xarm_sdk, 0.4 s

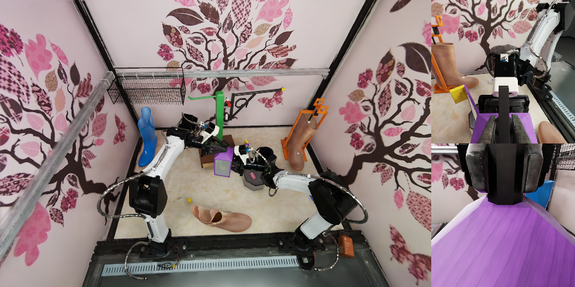R 305 24 247, 21 98 -3, 98 -21 -1, 19. L 309 28 337, -22 -97 -14, -98 22 3, 18. Camera -137 84 911, 64 -3 -77, -4 -100 0
right.set_servo_cartesian([304.6, 23.6, 246.8, -166.3, -88.3, 63.9])
right.set_gripper_position(177)
left.set_servo_cartesian([309.3, 27.6, 336.7, 168.8, -81.8, -91.5])
left.set_gripper_position(167)

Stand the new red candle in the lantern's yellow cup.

right.set_servo_cartesian([305.8, 24.6, 231.4, -161.8, -87.6, 59.6])
right.set_gripper_position(0)
left.set_servo_cartesian([309.1, 27.4, 336.7, 168.6, -81.8, -91.3])
left.set_gripper_position(0)
